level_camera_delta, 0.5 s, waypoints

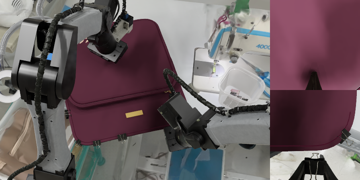R 122 819 416, -8 90 43, 97 -2 24, 32. L -64 748 645, 18 94 27, 82 1 -57, 0. Camera 821, 0 82 58, 100 0 0

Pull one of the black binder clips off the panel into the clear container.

R511475480503499503494 L501508502500500500501
